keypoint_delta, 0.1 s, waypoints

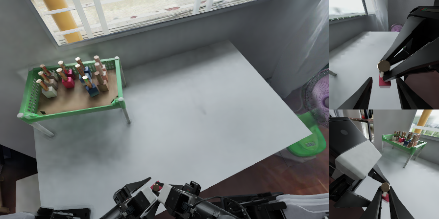R -1 461 32, -84 30 46, 45 -9 89, 15. L -16 499 33, 72 32 62, 63 8 -77, 53. Camera 622, 2 87 49, 100 -3 0

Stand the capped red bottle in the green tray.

R500499498507496518494499491 L494498494502501499495500505
